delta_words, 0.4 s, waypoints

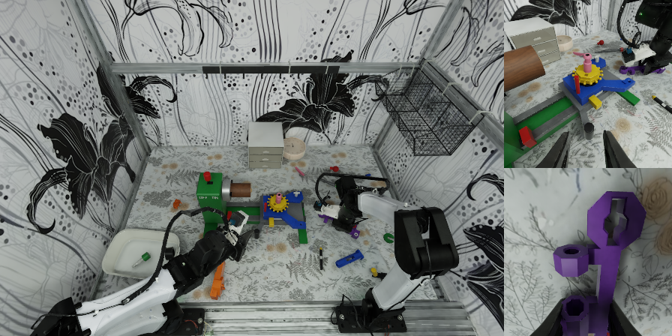R 341 859 439, 8 99 14, 47 -16 87, 42. L -20 716 346, 59 37 72, 77 0 -63, 31. Camera 884, 0 77 64, 100 0 0

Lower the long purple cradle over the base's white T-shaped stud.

R up 37 away 4 tipaway 1 close 15 L tipaway 0 close 1
